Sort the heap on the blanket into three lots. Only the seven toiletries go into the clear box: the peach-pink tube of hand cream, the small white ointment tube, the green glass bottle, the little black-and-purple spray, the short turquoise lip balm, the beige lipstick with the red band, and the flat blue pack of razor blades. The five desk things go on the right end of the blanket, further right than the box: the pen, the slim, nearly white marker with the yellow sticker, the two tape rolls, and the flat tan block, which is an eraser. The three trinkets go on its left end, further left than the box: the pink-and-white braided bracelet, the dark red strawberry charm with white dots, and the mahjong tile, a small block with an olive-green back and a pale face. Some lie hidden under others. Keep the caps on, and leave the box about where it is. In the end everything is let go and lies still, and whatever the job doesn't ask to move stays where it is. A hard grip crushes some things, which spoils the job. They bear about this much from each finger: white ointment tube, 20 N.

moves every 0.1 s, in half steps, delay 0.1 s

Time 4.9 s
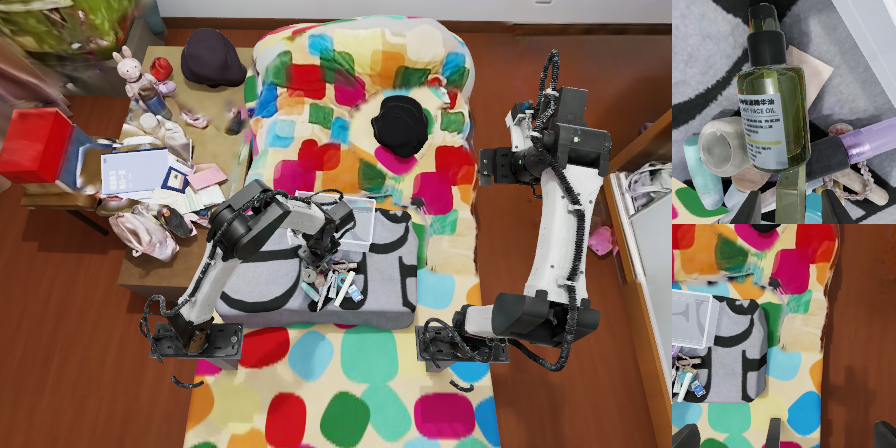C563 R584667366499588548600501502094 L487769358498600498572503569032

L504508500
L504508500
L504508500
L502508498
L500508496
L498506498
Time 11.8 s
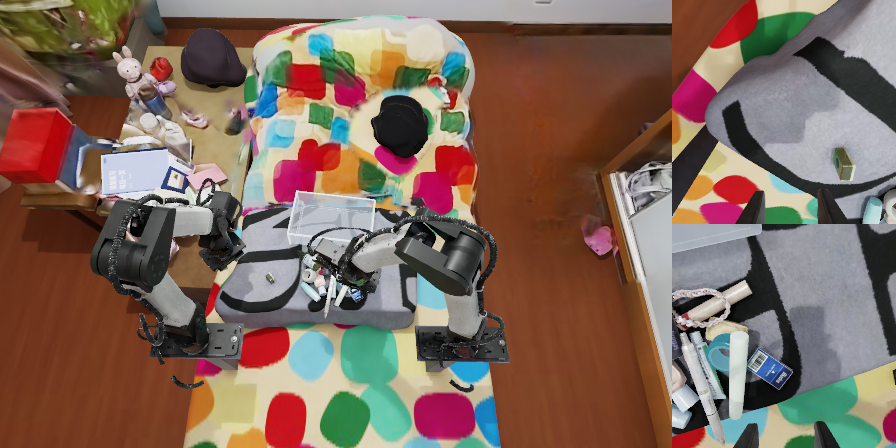C563 R514758341513596523594495466030 L427753351496600500572503570028

R468534473492532497500 L510498499
R493520487496524496500 L505500494
R492510495498514500500 L501500494
R492504503506508497500 L500500496
R491500511510502497500
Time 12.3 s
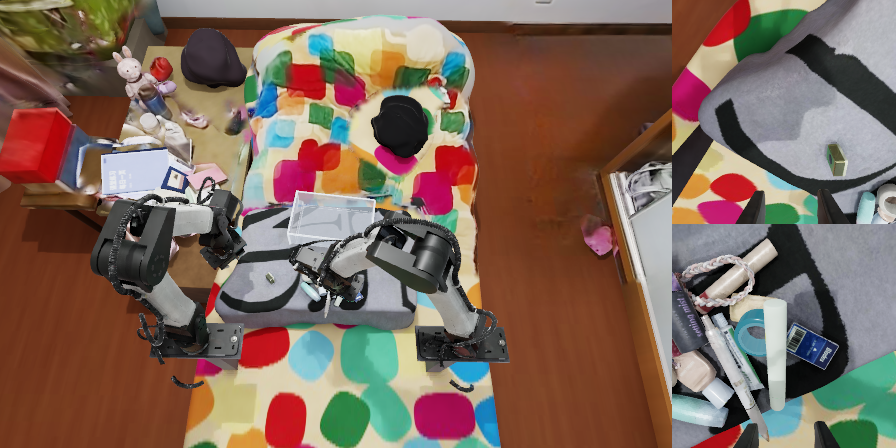C563 R506764338512597520588499453030 L428753352498600500572501569028

R493500509510502495500
R499502508509500493500
R503502506507502491500
R506502503505502492500
R506502503505502492500
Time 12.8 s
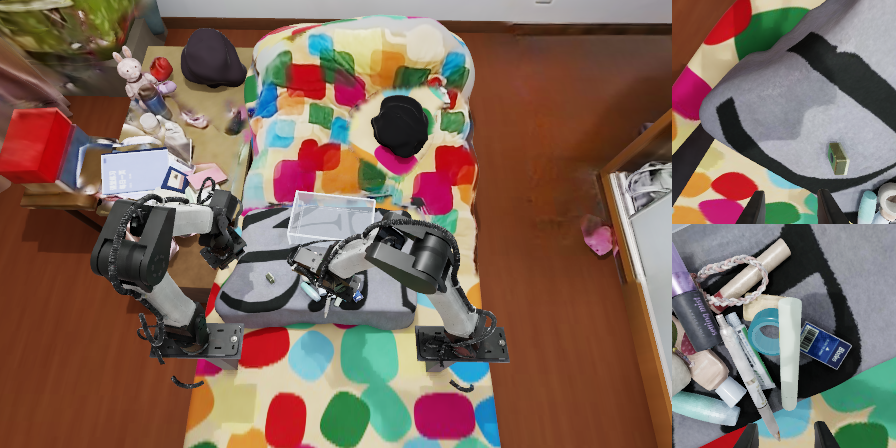C563 R504764339510597522588502452030 L428753351499600499572502569028

R506500503505502492500
R508500501503500492500
R510500499501500492500
R514500497499500492500
R512500497497500494500
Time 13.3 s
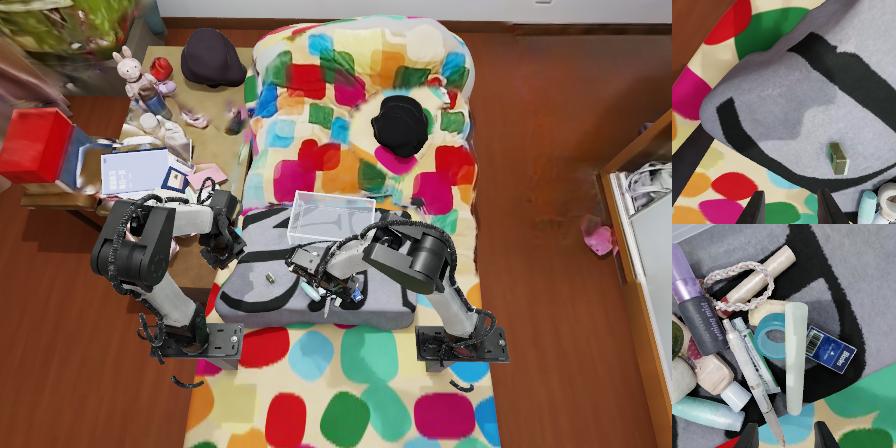C563 R503764340512596525588501452030 L428753351499600499572502569028

R510500497
R504500498
hold
hold
hold
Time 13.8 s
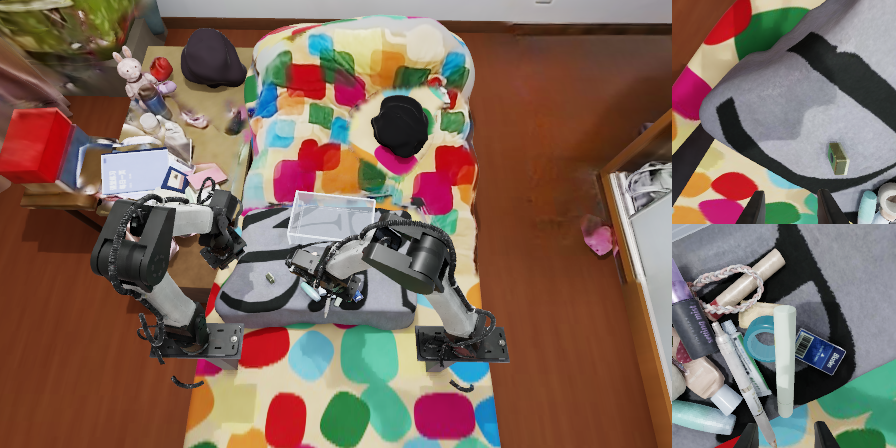C563 R505764340514596524588499452030 L428753351499600499572502569028

hold
R496512500
R492524503500500504500
R490544503
R485558507503500508500
R485564507503500510500
R487562507503500510500
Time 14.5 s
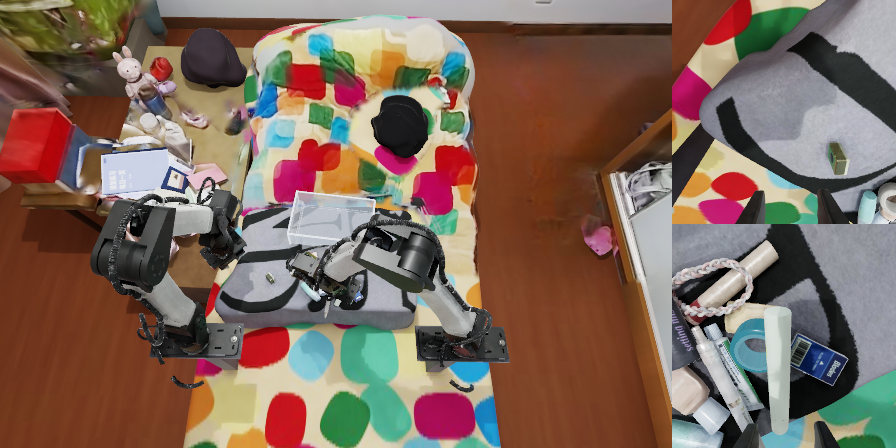C563 R506770339516596523588496452030 L428753351499600499572502569028

R489550507503500510500
R492540505503500508500
R496526504
R500518502500500504500
R500510502
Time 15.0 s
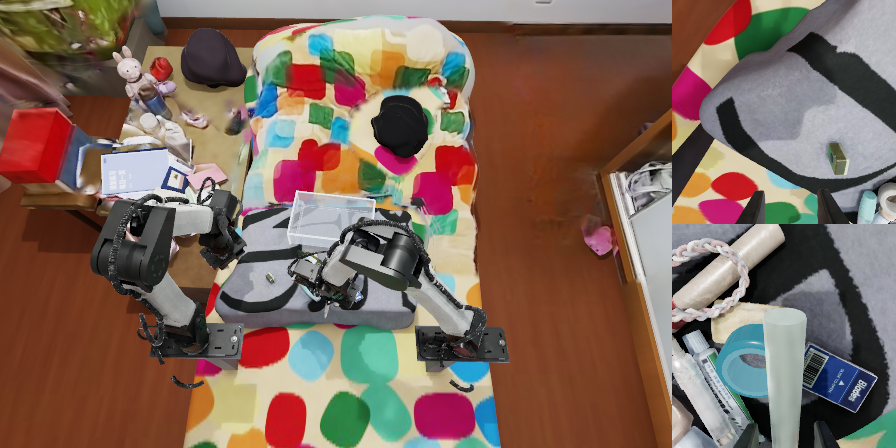C563 R505778340515596524588498452030 L428753351499600499572502569028

R502510500
R502508500
R500506502
R500506502
R500506502
R502506500
R504506498
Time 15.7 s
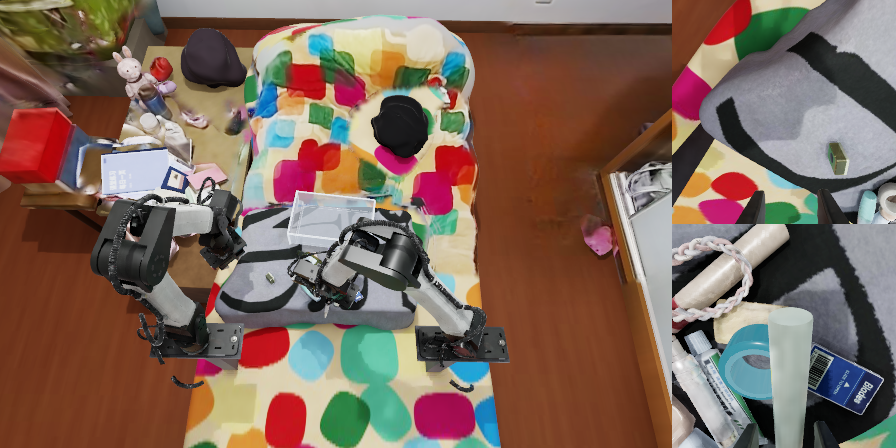C563 R504779340514596524588499452030 L428753351499600499572502569028

R506504495
R504504496
hold
hold
hold
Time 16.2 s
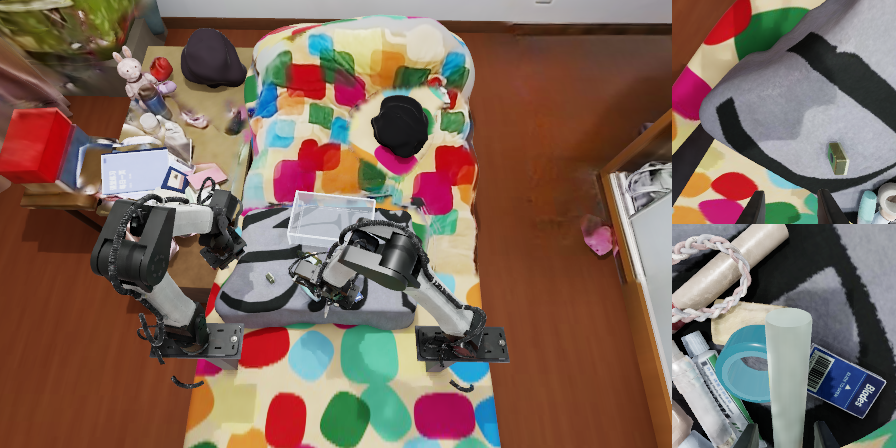C563 R505780340514596524588500452030 L428753351499600499572502569028

hold
R502500498498500500469
R502500498500500500469
R500500500500500500489
R500498500500500500492
R500498500500500500492
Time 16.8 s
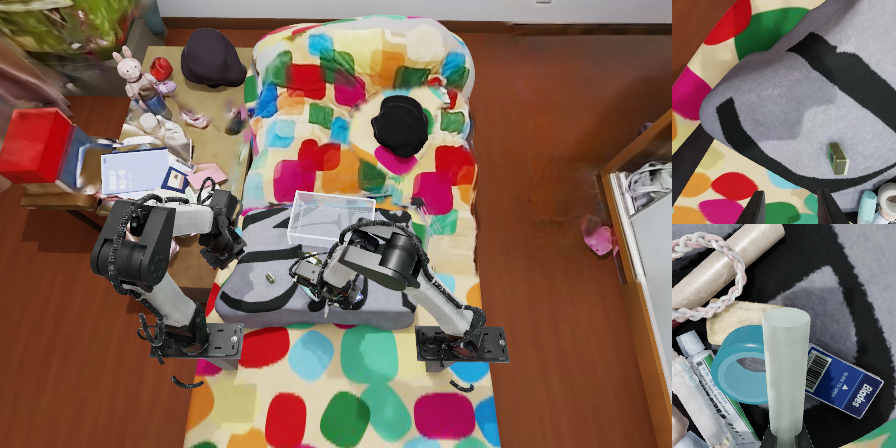C563 R505780339514596524588499452008 L428753351499600499572502569028

R498498500500500500492
R494474503500500502492
R488450505503500506492
R492416503502500504492
R496382502500500502492
R514380501496498500492
R536396497492498497492
R567436504483480508492
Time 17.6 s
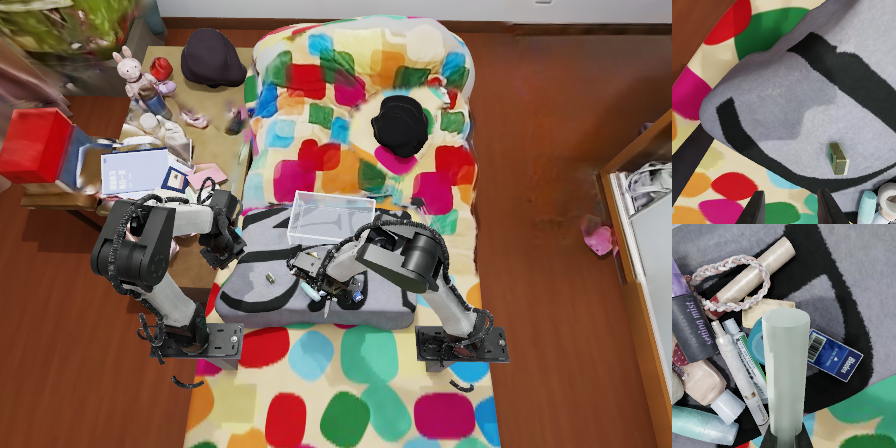C563 R504766340511596524588502452008 L428753351499600499572502569028

R589464512477462518492
R630490513466442521492
R636500518460426526492
R608534517464424525492
R579562511470426523492
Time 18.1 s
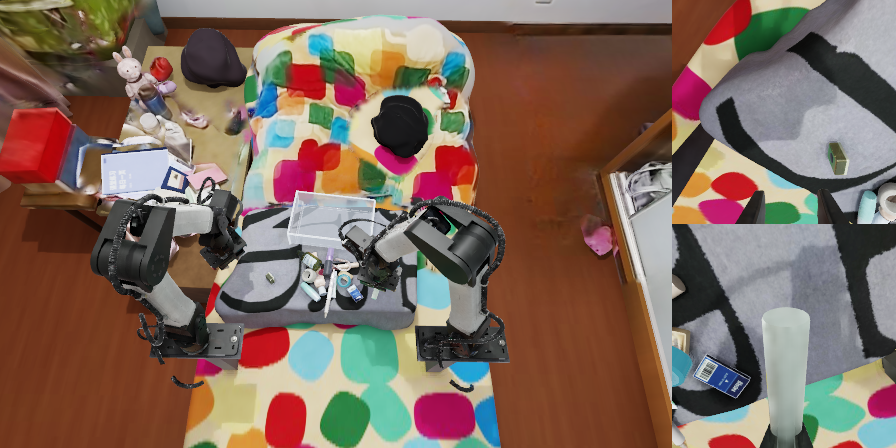C563 R533764340505600502595496468008 L428753351499600499572502569028

R525578512486440521492
R497586512496456518492
R480566520503474516492
R474548528509486515492
R480526528509492507492
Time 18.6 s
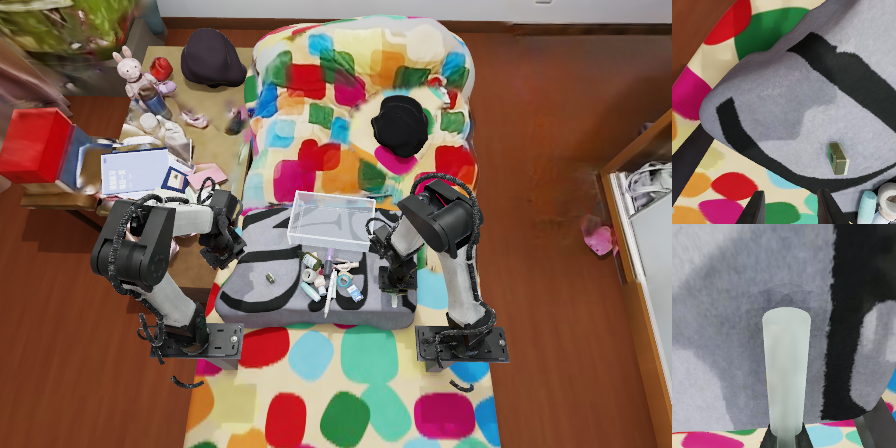C563 R542780339501599488600498496008 L428753351499600499572502569028

R486514525510494503492
R488504523508496501492
R488500523508498501492
R490500521506498501492
R490500521506498501492
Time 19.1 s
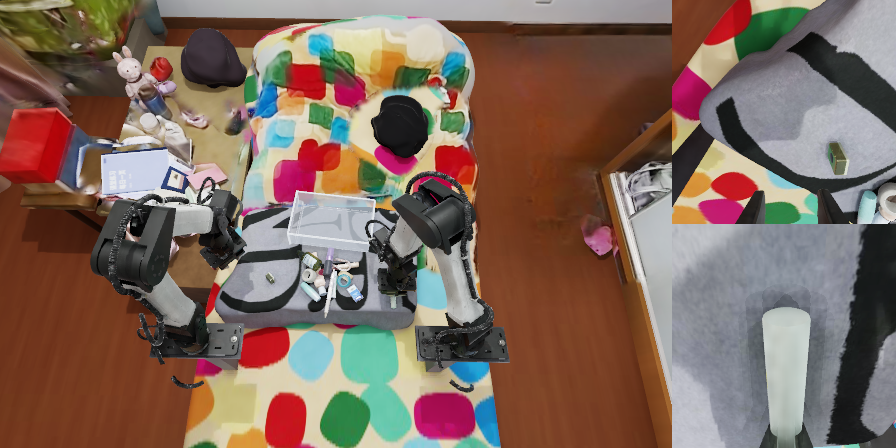C563 R541783339500599489600499498008 L428753351499600499572502569028

R490500521506500501492
R488498523506500501492
R490498521506500501492
R495500512
hold
hold
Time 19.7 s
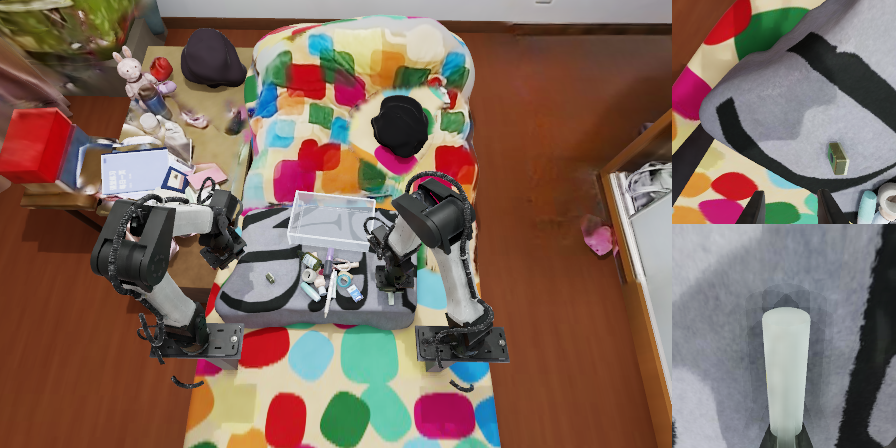C563 R540783342499600491600500498008 L428753351499600499572502569028

hold
hold
R500500498500500500518
R500500498500500500518
R500500498500500500512
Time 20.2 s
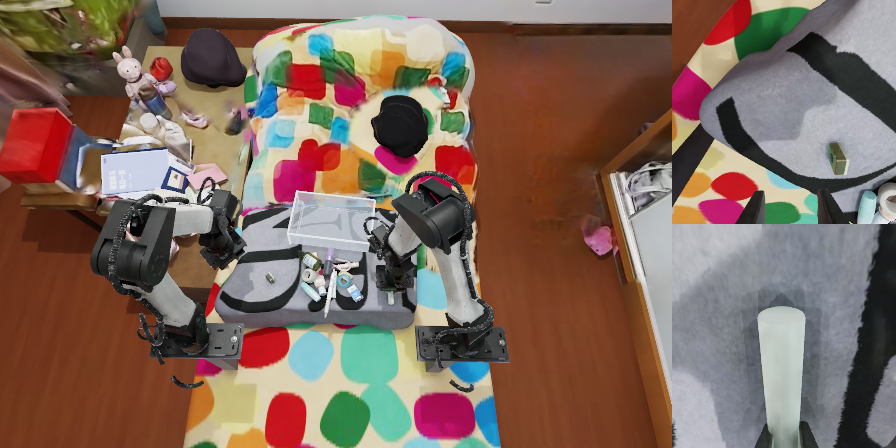C563 R540783342500600492600500499019 L428753351499600499572502569028

hold
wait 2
R498482500
R494464503502500502500
R472426496504502500500
R449390492506504499500
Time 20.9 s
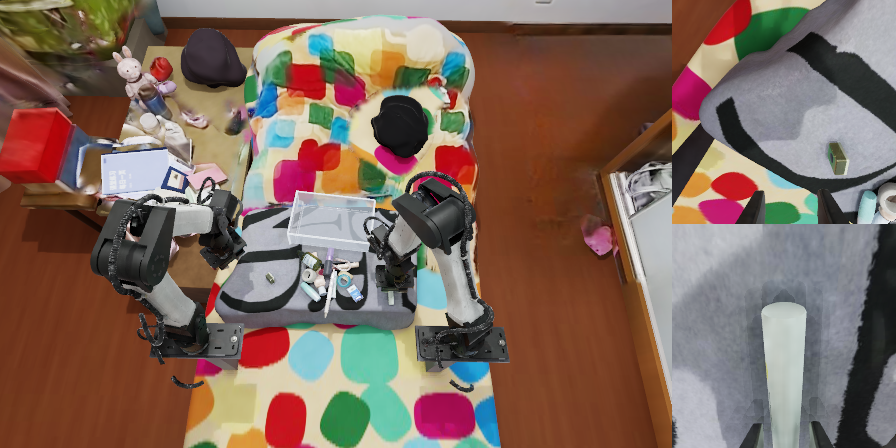C563 R539781342500600492600500499025 L428753351499600499572502569028

R406374480508512499500
R379378472508520497500
R366422463505528490500
R370462457503534484500
R390496463502536482500
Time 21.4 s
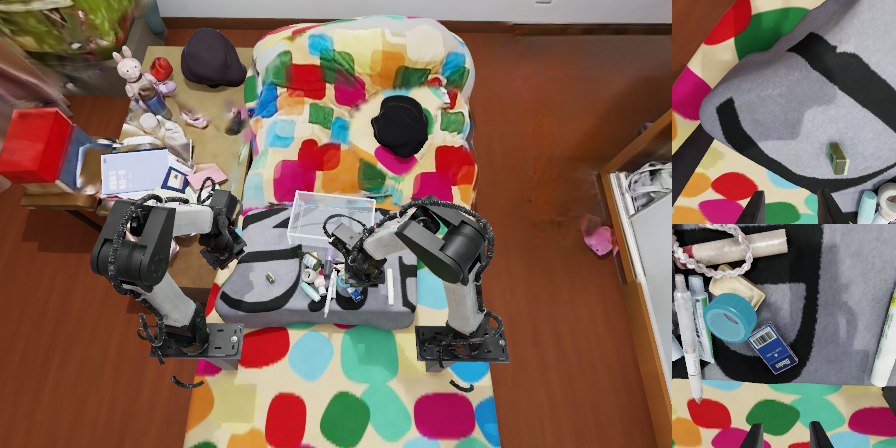C563 R513762340496600502600504500025 L428753351499600499572502569028

R411522468502536480500
R446526485503532488500
R464522501506528495500
R489510509504520498500
R495502512504514500500
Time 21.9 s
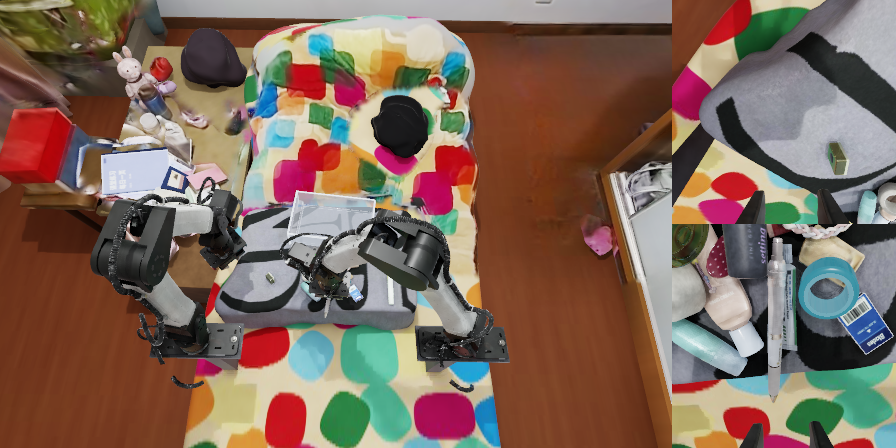C563 R496766335502600504599498488025 L428753351499600499572502569028

R489498511504508502500
R483498512506506503500
R483498512506504503500
R483498510504504502500
R487498507
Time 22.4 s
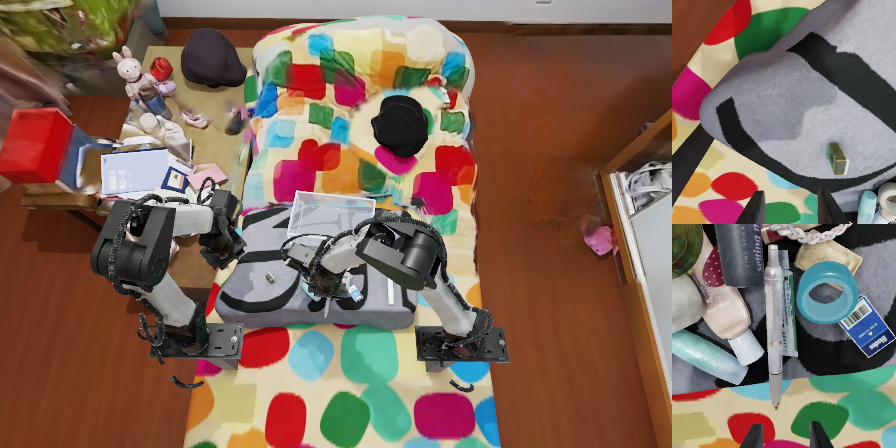C563 R496767335502600505599498485025 L428753351499600499572502569028

R489496507
R492496505
R494496505
R494498505
hold
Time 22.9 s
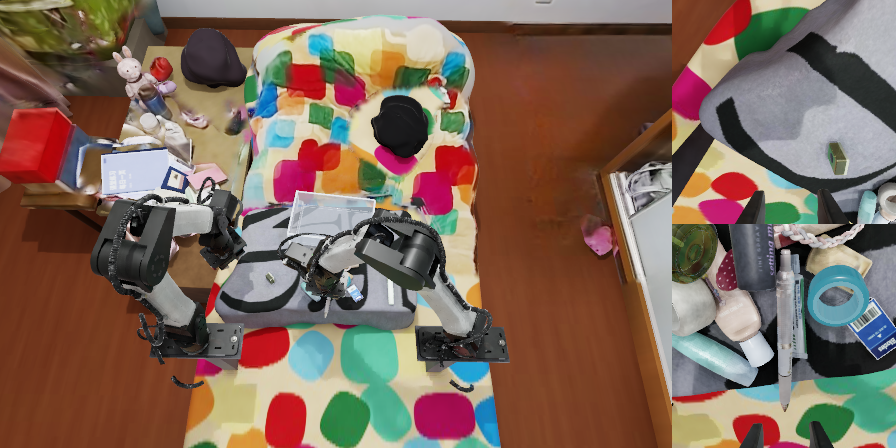C563 R494767336501600506599500484025 L428753351499600499572502569028

hold
R504500498
R504500498
R504498498
R504498498
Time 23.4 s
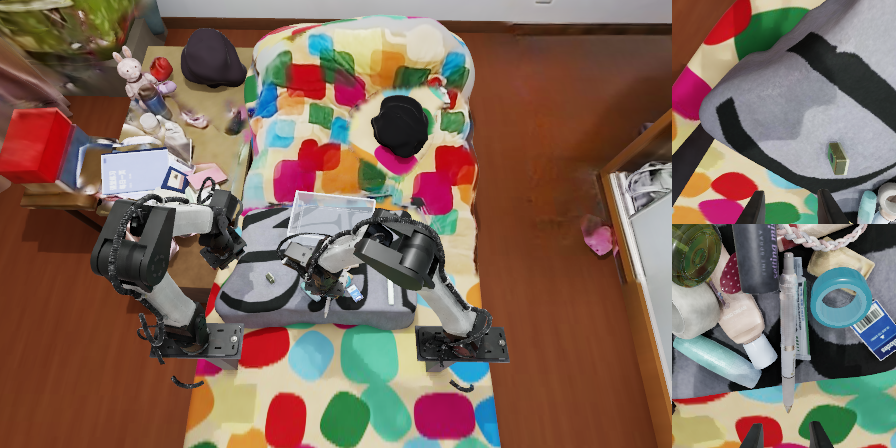C563 R494767336501600507599500483025 L428753351499600499572502569028

hold
hold
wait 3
R496512502502500502500
R492524503504500504500
R494548501508500503500
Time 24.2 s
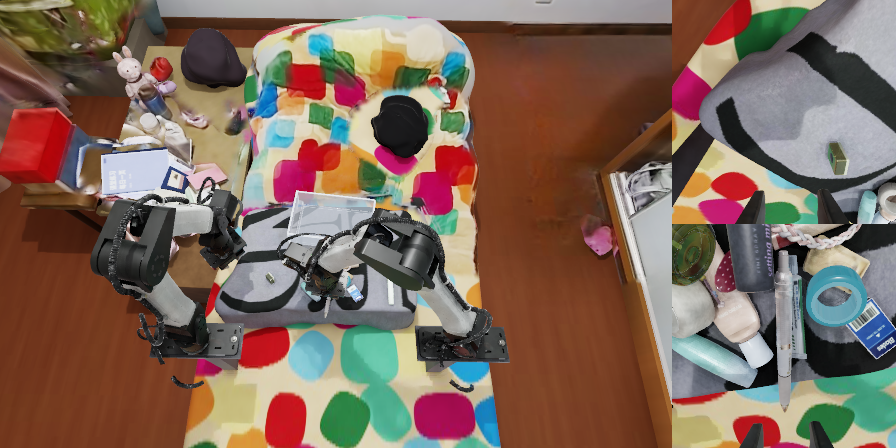C563 R494767336503600506599499483025 L428753351499600499572502569028

R494566499514500503500
R498572496516500503500
R502572496518502500500
R504558500516502501500
R504546504514504501500
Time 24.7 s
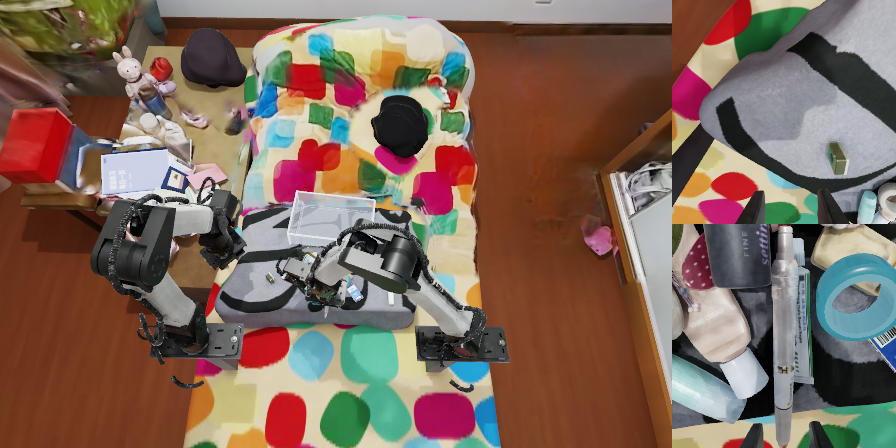C563 R494778334505599512599497485025 L428753351499600499572502569028

R501528506510504503500
R499516508508502503500
R499510506506502503500
R500508504
R502508502
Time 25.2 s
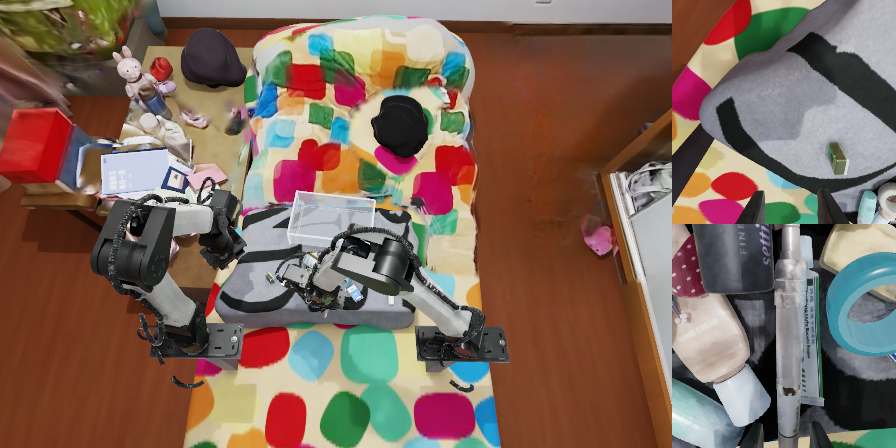C563 R494782335505598517599498484025 L428753351499600499572502569028

R502508502
R502508502
R502508502
R504508502
R508508499
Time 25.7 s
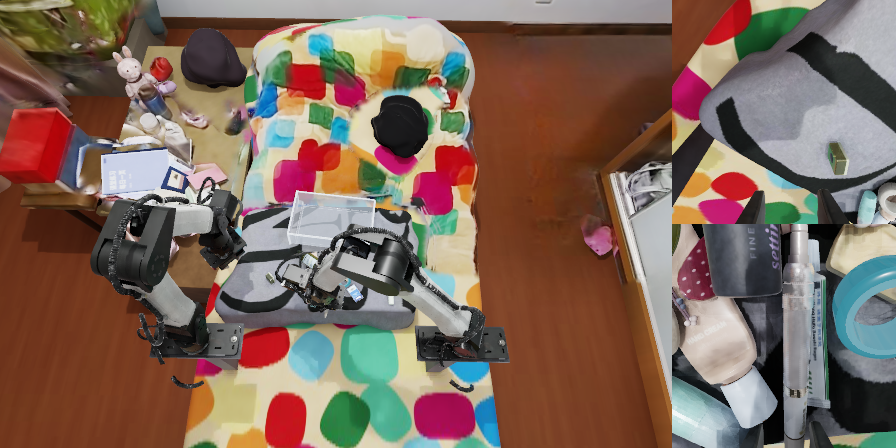C563 R493782335504598518599499483025 L428753351499600499572502569028

R506506497
R504502500
hold
hold
hold
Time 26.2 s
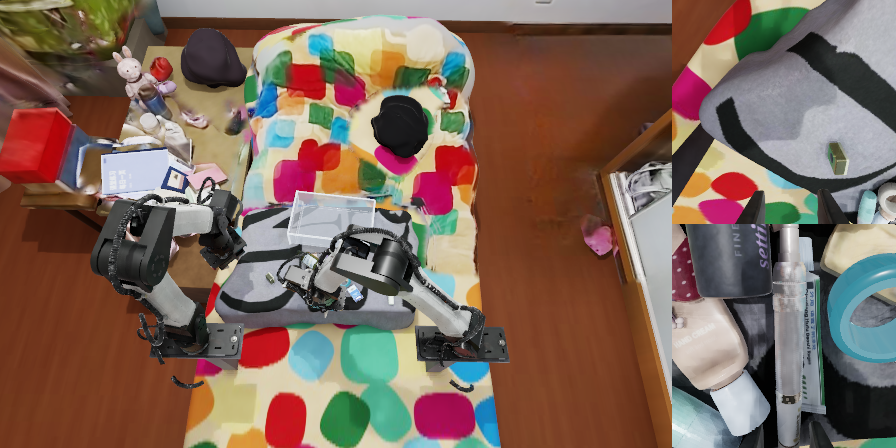C563 R494783335504598518599499483025 L428753351499600499572502569028

R500500500498500500474
R500500500498500500474
R500500500498500500490
R500500500498500500490
R500500500498500500490
R494474503500500502490
R486448505501500506490
R492414503
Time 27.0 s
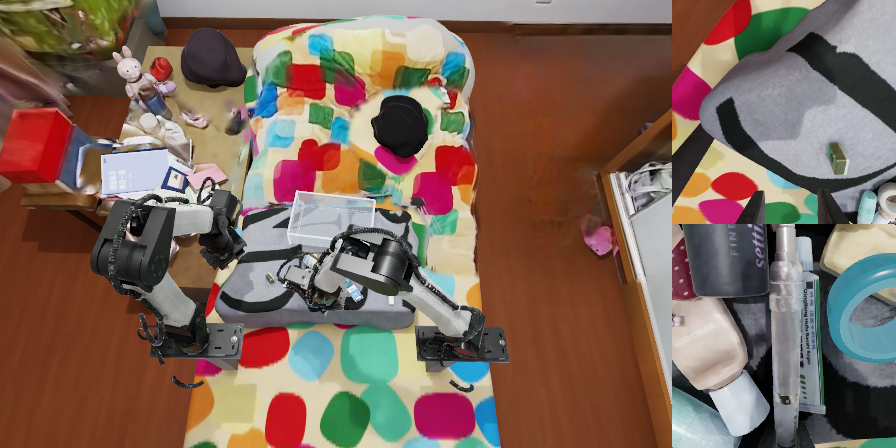C563 R494783335504598518599499483010 L428753351499600499572502569028

R496380502500500502490
R510372501498500500490
R530382499498500496490
R565420508496496500490
R594452518494494505490
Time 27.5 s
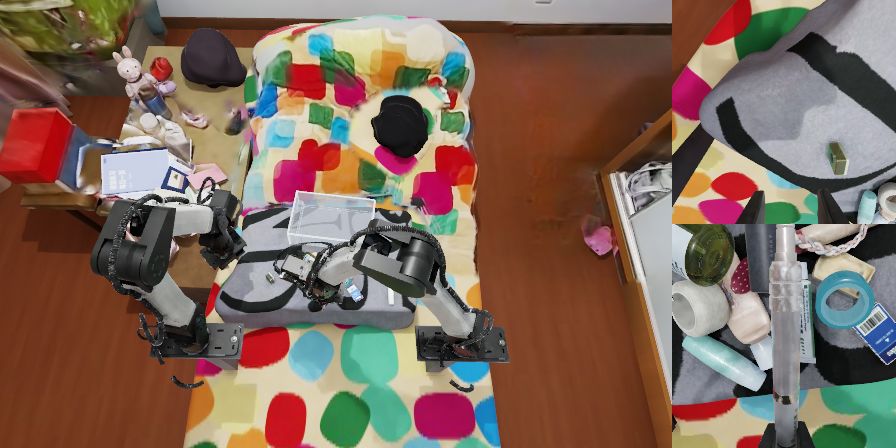C563 R494766335501598519599502483010 L428753351499600499572502569028

R635474528493488507490
R641480534493482515490
R644486538498476520490
R639496546502470522490
R618530544504468518490
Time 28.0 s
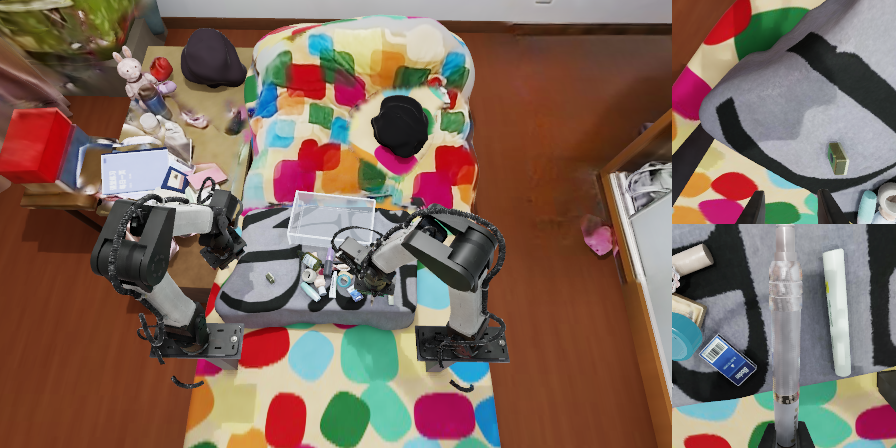C563 R530764338505599512598497482010 L428753351499600499572502569028

R604560541503466516490
R553572536507466515490
R519576532509470513490
R481558536513474515490
R468544543514482517490
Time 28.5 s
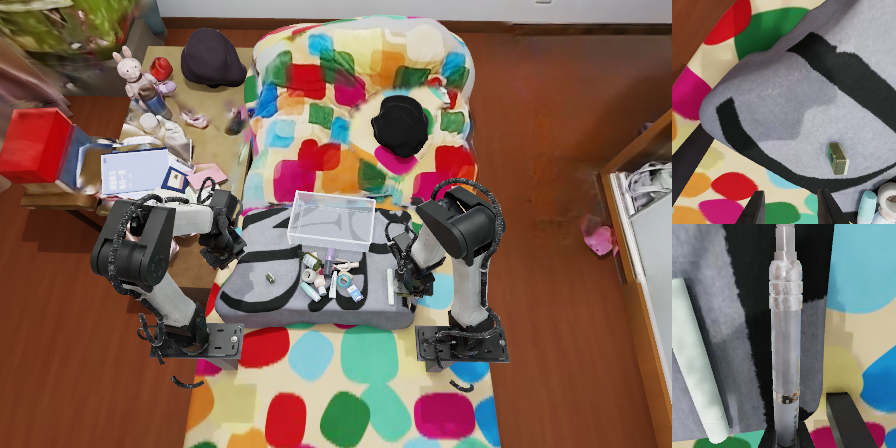C563 R552778339504600506600497491010 L428753351499600499572502569028

R475524536513488511490
R482512528508490505490
R482502528508492503490
R484498525508494503490
R486498523508494503490
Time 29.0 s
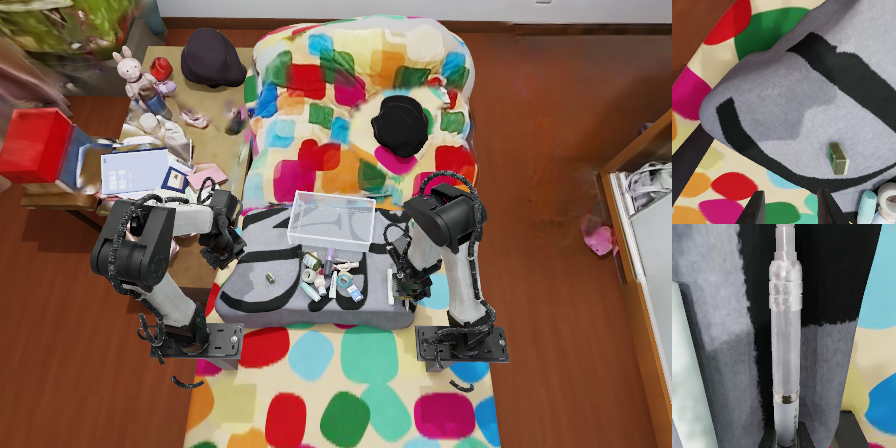C563 R551783340502600507600498497010 L428753351499600499572502569028

R488496523506496503490
R488496521506496503490
R490496519506496503490
R491498517506496503490
R493498513
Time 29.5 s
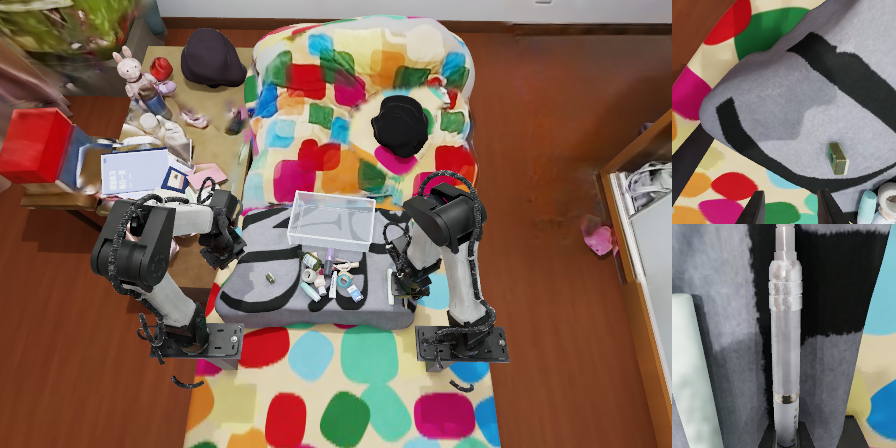C563 R550783341501600509600499498010 L428753351499600499572502569028

R495498510
R497498506
R498498504
hold
hold
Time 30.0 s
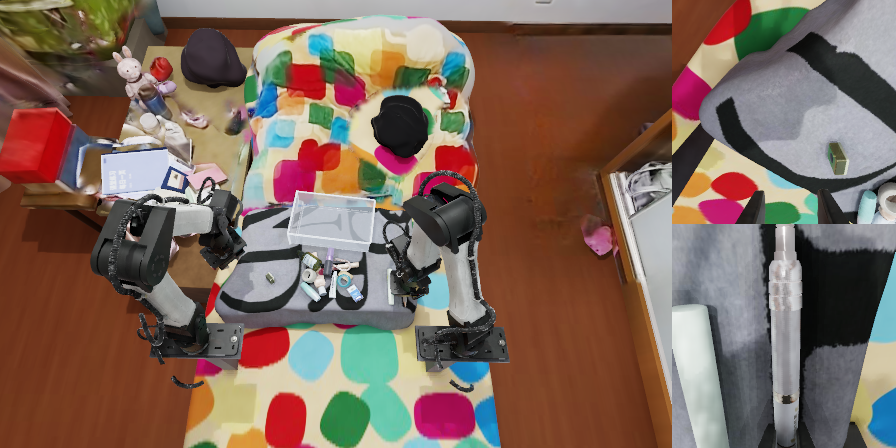C563 R550783342500599510600500499010 L428753351499600499572502569028

R498498502500500500516
R498498500500500500516
R498498502500500500513
hold
hold
hold
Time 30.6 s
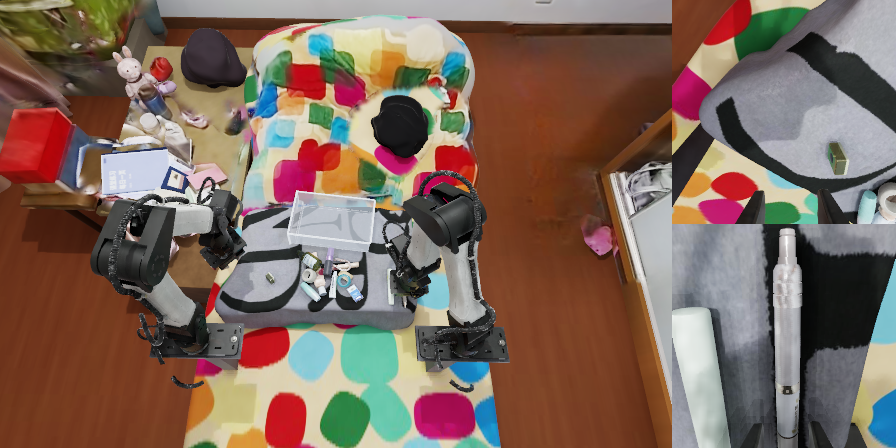C563 R549783343500599510600500499025 L428753351499600499572502569028

R496478502
R492458505502498500500
R463412511502488500500
R437380512500478498500
R391366516498460496500
R369372517495450492500
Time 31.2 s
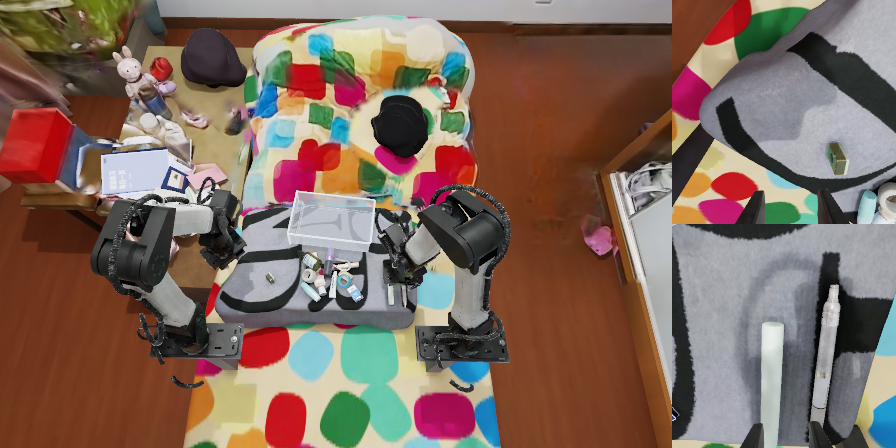C563 R543771347496599516600503505025 L428753351499600499572502569028

R364426508489444485500
R370472501486440479500
R365524498484436481500
R357556498483432485500
R358566506487434491500
